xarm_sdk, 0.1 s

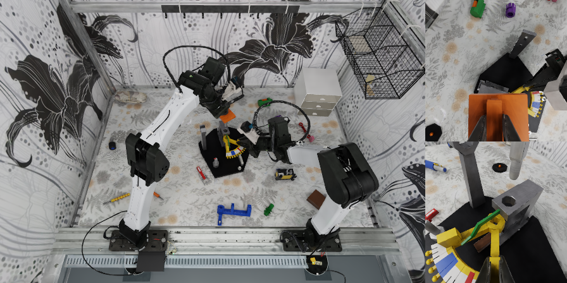R 363 -68 90, 38 78 -50, 90 -43 1, 10. L 418 4 227, 27 -41 -87, -83 -56 1, 15. Camera -125 39 903, 52 1 -86, 0 -100 -1
right.set_servo_cartesian([363.3, -67.9, 90.1, 178.8, -60.0, 65.4])
right.set_gripper_position(93)
left.set_servo_cartesian([418.2, 4.4, 227.0, 179.7, -29.7, -56.1])
left.set_gripper_position(143)

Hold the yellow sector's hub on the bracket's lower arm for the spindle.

right.set_servo_cartesian([363.7, -67.8, 90.0, 179.0, -59.9, 65.2])
right.set_gripper_position(0)
left.set_servo_cartesian([418.4, 4.5, 227.1, 179.6, -29.6, -56.0])
left.set_gripper_position(0)
